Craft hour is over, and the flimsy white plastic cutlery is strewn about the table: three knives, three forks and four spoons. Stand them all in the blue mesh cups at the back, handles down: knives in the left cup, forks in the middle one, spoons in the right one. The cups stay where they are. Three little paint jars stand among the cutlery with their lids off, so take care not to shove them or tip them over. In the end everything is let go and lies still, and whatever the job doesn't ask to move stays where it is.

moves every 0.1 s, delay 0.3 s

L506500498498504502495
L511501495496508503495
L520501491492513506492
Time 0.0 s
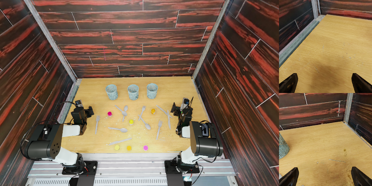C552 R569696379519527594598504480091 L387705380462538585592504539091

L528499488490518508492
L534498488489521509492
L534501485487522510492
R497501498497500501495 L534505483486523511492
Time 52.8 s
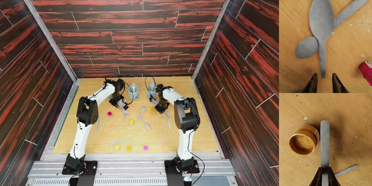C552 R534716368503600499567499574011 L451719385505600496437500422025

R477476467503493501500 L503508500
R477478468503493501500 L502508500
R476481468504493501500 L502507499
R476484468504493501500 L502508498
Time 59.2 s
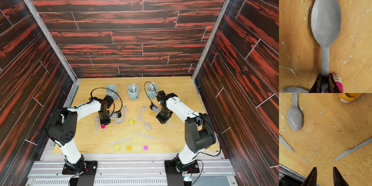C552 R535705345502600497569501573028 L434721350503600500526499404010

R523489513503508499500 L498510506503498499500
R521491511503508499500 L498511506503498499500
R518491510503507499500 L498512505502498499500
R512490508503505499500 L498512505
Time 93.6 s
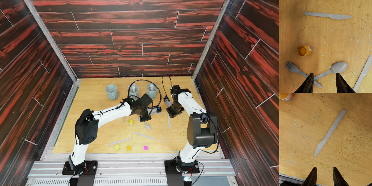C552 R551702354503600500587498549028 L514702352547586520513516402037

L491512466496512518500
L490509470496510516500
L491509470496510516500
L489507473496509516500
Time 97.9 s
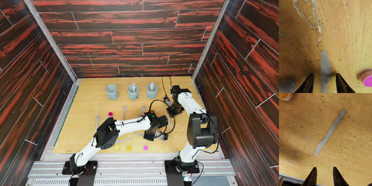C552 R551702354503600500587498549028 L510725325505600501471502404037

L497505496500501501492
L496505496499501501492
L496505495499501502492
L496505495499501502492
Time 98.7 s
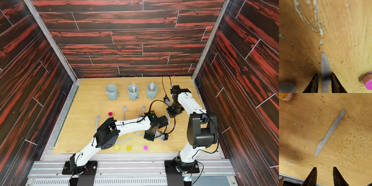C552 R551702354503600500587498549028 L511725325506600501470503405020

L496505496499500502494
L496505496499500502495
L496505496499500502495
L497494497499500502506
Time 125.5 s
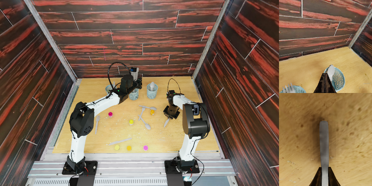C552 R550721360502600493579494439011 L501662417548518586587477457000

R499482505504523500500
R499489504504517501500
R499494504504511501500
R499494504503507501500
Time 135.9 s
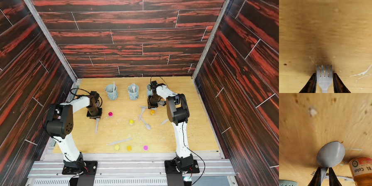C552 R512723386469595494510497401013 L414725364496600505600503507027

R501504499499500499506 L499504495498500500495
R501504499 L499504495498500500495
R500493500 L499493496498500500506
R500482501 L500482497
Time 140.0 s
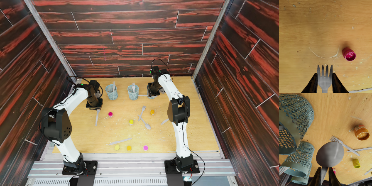C552 R512691396470595506524514404013 L422700371499599515600501503024

R506480508514484492500 L518469524517499498500
R505472512518482491500 L523464528521500498500
R505465516521481491500 L527459531524501497500
R505459519524481491500 L527456532525501497500
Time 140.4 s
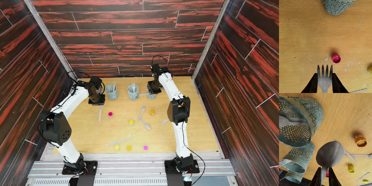C552 R514689397475596509539519410013 L428692376501596528600498502024

R504455519525480491500 L526454534526500497500
R504453519526480490500 L526455535526500497500
R503452519526480490500 L527455535526500496500
R503453521526481489500 L527454537526500496500
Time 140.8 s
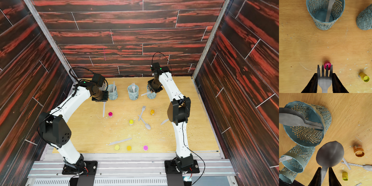C552 R516686400481597517556525421013 L436684383504590543600496498024

R504454522526481488500 L528452538527500495500
R505456523525482487500 L529452540527500495500
R506455525526482486500 L531454541527500495500
R504460519521487490500 L523464533521500496500
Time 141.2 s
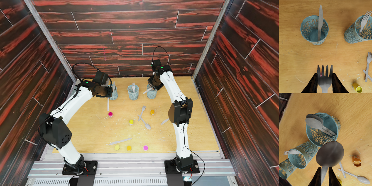C552 R518679405486594530572531438013 L443676391507581559600495494024

R504458520522488490500 L524469535520500496500
R505457522522488489500 L525472538519500497500
R504459520520490491500 L524476534517500497500
R505458522521489490500 L528473535519501497500
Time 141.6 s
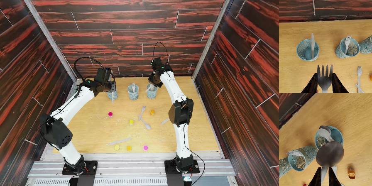C552 R520675410491591541584529454013 L451665399511567573599493491024

R506456525522489489500 L529469535520502497500
R504459522520491491500 L525470532518501497500
R504458525521490489500 L528468533520501497500
R504460528522489487500 L531467533521501497500
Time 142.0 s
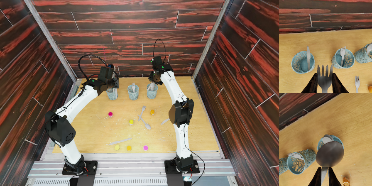C552 R521672414494587549591524468013 L456660407513558580599492489024

R503464525519492489500 L527471528518501497500
R502470528520492488500 L529472528518501497500
R501475532520491486500 L530473528518501497500
R498484532521490482500 L533479529516500497500
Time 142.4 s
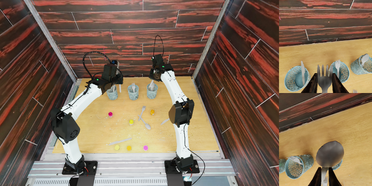C552 R522667419497581559597517481013 L464654415516546587599492486024

R496490530521490480500 L534488527512500497500
R497501520516493485500 L532499525508500498500
R496494512515496492500 L529506525507499498500
R497482510516498498500 L525511523506499498500
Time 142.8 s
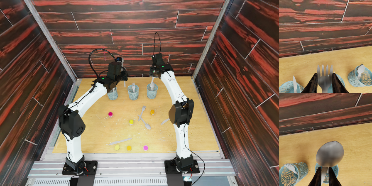C552 R524665426502573568600505492013 L472650422518536591598493483024

R498473510517499501500 L522515520506499498500
R498470511517500503500 L519517516506499498500
R499473511515500503500 L517516513506499497500
R499479510513501503500 L514517510506499497500
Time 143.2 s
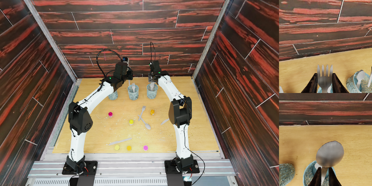C552 R524678427507573569600493498013 L479655428518535592598494483024

R499482508512501502500 L512523507505499497500
R499484507511500502500 L510530504504499498500
R500483507511500502500 L510533501504499498500
R498485505511500503500 L509532498505499497500
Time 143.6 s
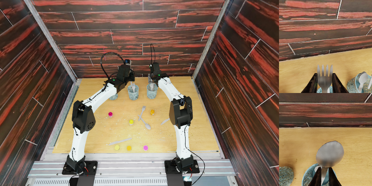C552 R523680429506570572600494498013 L482661430518534592598494483024

R495490503511500503500 L508529496506500496500
R494495499511501503500 L507524495507500496500
R494495498512501503500 L506515496508499495500
R496484501513501503500 L507499499509499494500
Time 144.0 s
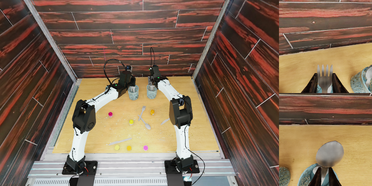C552 R524687428506570571600493498013 L482675428517537591598495483024

R494478503514501504500 L507494499509499494500
R493474505514501504500 L507493499509499494500
R494476503513501504500 L506497498507499495500
R495475504512501504500 L506494499507499495500
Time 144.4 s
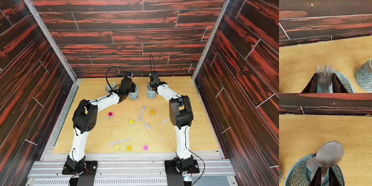C552 R524697425507571570600492499013 L481686426517537591598496483024

R495476504511501504500 L506491500507499495500
R496477504511501504500 L506492499506499495500
R496479503510501503500 L506495499506499496500
R496482501509501503500 L506496498505499496500
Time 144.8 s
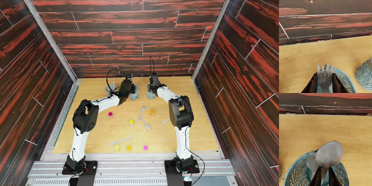C552 R523699424506569572600492499013 L481688425518536592598495483024

R495486500508501503500 L506496498505499496500
R495488499507501503500 L506498498505499496500
R496489499506501503500 L506496499505499496500
R496490499505501502514 L506494500505499496514
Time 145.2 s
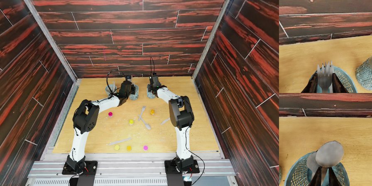C552 R523698424506566574600493498013 L481690424518535592598495483024

R496490499504501502510 L506492501505499496512
R497490498503501502505 L505492501505499496508
R498490498503501502500 L505493501505499496500
R499490498503501502500 L505495500504499497500
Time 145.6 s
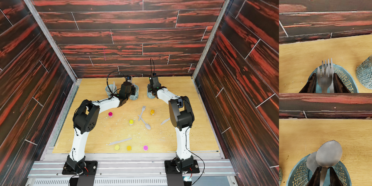C552 R523698424505564576600494498020 L481691424518535592598495483032

R499491499503501502500 L503496501503500498500
R499491500503501502500 L501498501
R498491502503501502500
R498491502 L499503500
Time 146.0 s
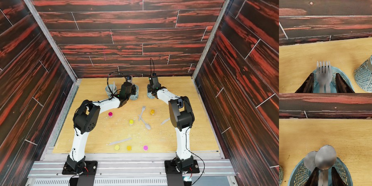C552 R522698424505564576600494498023 L482689424518531593598493483036

R498492502 L499504500
R499492502 L499504500
R500493503 L499503500
R500495502 L499503500
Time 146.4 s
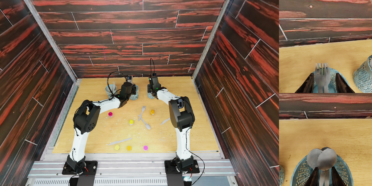C552 R522697423505564577600495497023 L483688424519529594598492483036

R501497502 L499503500
R500498502 L500502500
hold
hold
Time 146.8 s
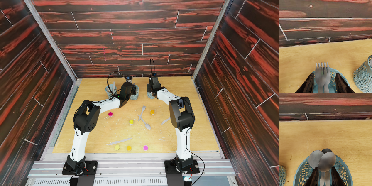C552 R522696424505563578600496497023 L483688424519529594598492483036

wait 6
R500494498500499499500
R500489496499497498500
R500482489497490495500
R500477483495484491500
R498479476493478489500
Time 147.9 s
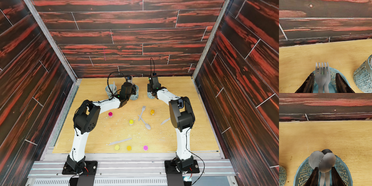C552 R522696424505563578600496497023 L483688424519529594598493483036

R499485471492475488500
R501496467490473487500
R502507463488473486500
R502518458486472486506
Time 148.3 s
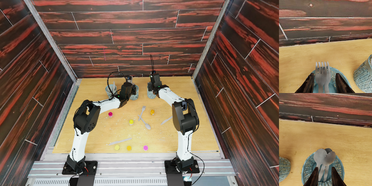C552 R521687420500563578599489509023 L483689424519530594598493483036

R502524457485472486506
R503526456485471486507
R504526457486471486500
R504526456487471487506
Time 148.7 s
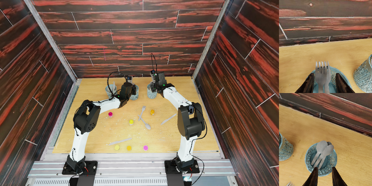C552 R523681412491566574592478531026 L483689424519530594598493483036

R504527456487471487500
R504528456486471487500
R504528457486471487500
R505530456486471488500 L499492496499500500500
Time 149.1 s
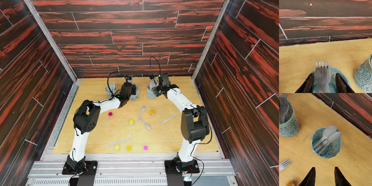C552 R525684402484574565579470554034 L483689424519530594598493483036

R506531455486471488500 L498484492498500500500
R507531455485472488500 L498478481495501502500
R507530455485472489500 L499469472493502502500
R507530455485472489500 L503465462491503502500
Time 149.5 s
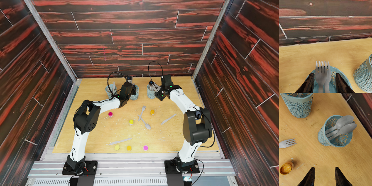C552 R528688394480581556559464573035 L483690423518531593598493483036

R508530453485471489500 L507468455489504502500
R508530454485472489500 L512489454486504504500
R508529454485472490500 L514509455484504506500
R505524461487479493500 L509513468487502505500
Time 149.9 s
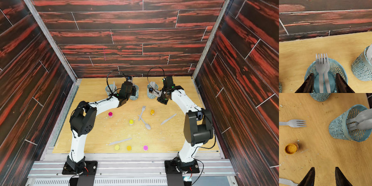C552 R531693386480587545535464586035 L483686417519539590598496481036

R506524461487479493500 L511514474488502504500
R507524460486479492500 L514515479488501503500
R507522464487482494500 L513510485491501502500
R509524462486482492500 L518522484489502504500
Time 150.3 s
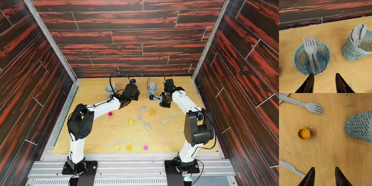C552 R534698378481592534511467594035 L488690404520553582597499477036

R511526460486480491500 L520533481486502506500
R510524463486484492500 L516528485488502505500
R511524461486482492500 L516528484487502505500
R510522462486482491500 L514524484488502505500
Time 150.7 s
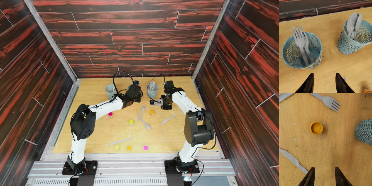C552 R536701373483595528493471595035 L493694400520560577597499475036

R510522462486483492500 L513519488490501504500
R509520463486484492500 L511519487489501504505
R508519465487485493500 L509518486489501505505
R507518465487485493500 L508516488490501504500
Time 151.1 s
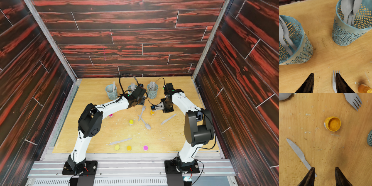C552 R539705368488597521476477594035 L499702397519570569596501472036

R506517467487487494500 L505515488491501504500
R504514470488490495500 L502511489492501504500
R503513470487490495500 L502509489493501504500
R503513470487489495500 L503508490492501504500
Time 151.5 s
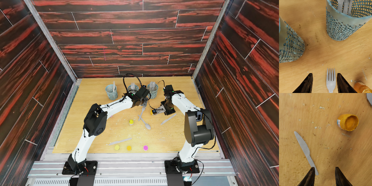C552 R541707365492598517464481591035 L503707395518576563596501471041

R503514469486488494500 L503509489492501504500
R504515469486488494500 L504510488491502504500
R504515469485489494500 L501512487491502504500
R504515471486492496500 L500509489493501504500
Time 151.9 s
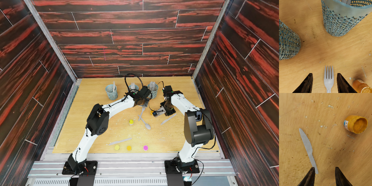C552 R542708364496599516455484588035 L504709393517579558595502469041

R503514472486494497500 L498506490495500503500
R502514473486496498500 L498504492497500502500
R502514473486497498500 L499503493
R502514474487497499500 L499502494
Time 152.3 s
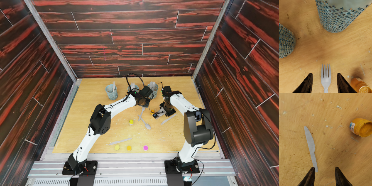C552 R543708363499599514448487584035 L506711392516583553595502468041

R501514476488498499500 L499502494
R501512480490499499500 L499502495
R500507487493500500500 L498502496
R499502494497500501500 L498501498
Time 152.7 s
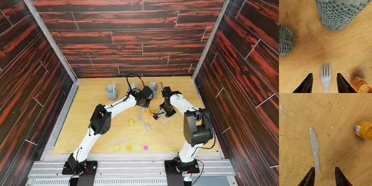C552 R543709360500600510446492584035 L505712391516584552595502468041

L498501499
L498500499
hold
hold
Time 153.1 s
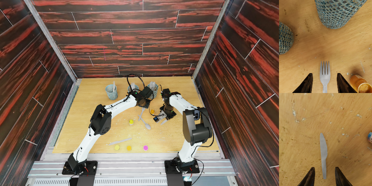C552 R543711356501600502445499584035 L506712390516584551595502468041

L500497501
L500497501
L500497501
L500497501
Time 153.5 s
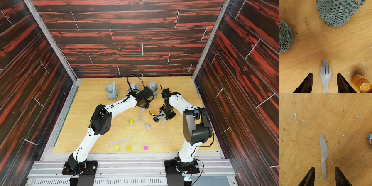C552 R543711355500600502445498584035 L505713390515585551595503468041

L500497501
L500497501
L500497501
L500497501
L500497501
L500497501
L500497501
L500497501
R500510498 L500508500
R500521495500499500500 L501518499
R500528496 L501526499
R500528501502498500500 L503525501
R499523506502498500500 L505519503
R498519505 L506515504
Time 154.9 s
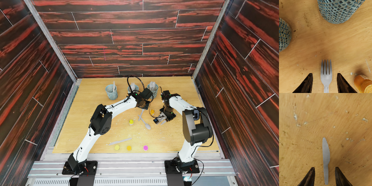C552 R543715353500600501445499584035 L504717389514586550595504468041

R498514506 L505513504
R499512504 L505513503
R499510502 L503514501
R500508500 L502513500
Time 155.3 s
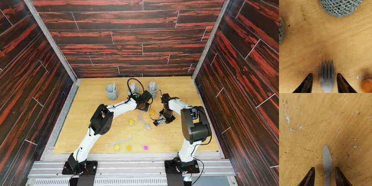C552 R543721353500600502444498583035 L504722389515585550595503468041

R500506499499499499495 L501513500499500501495
R500505499499499499495 L502512500499500501495
R500505499499499499492 L502511500499500501492
R500504499499499499492 L502511500499500501492
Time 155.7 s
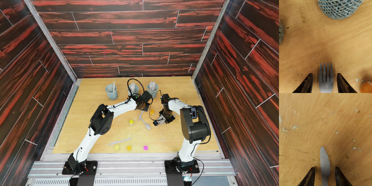C552 R543723354499600504444497583034 L505722389516584551595502468040

R500504499499499499492 L502511500499499501492
R501503498499499499492 L502510500500500501492
R500502499499500500492 L501506500500500500492
R501503499499500500492 L500503500500500500492
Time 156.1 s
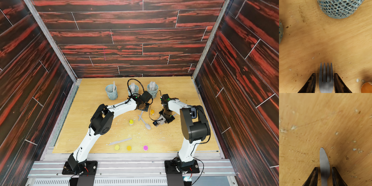C552 R543723354499600503444497583024 L505723389515585551595502468029

R501502499499500500493 L500503500500500501492
R501502499499500500494 L499503500500500501495
R501502499499500500495 L499503500500500501495
R501503499499500500495 L499503499500500500506
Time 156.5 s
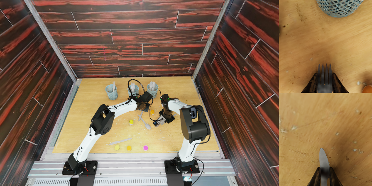C552 R543723354499600503444497583015 L505724389515584551595502468024

R500492500499500500506 L500492500
R500481501 L500481501
R500462501 L500465500
R500444502 L500451500
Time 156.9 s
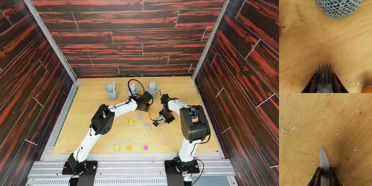C552 R543723354499600503443497582015 L505724389515584552595502468024

R500451500 L499458499
R501465496 L497472497
R502482492 L494484495
R502489494 L495486496
